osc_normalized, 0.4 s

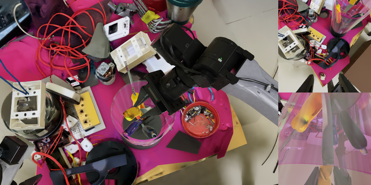R 297 8 247, -18 68 -71, -93 -36 -11, 27. L 200 255 335, 39 -40 -83, -71 -70 1, 44. Camera 142 48 863, 31 -7 -95, -21 -98 0

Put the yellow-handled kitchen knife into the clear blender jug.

[0.007, 0.003, -0.004, 0.004, -0.007, 0.008, 1.00, 0.000, 0.000, 0.000, 0.000, 0.000, 0.000, 0.02]
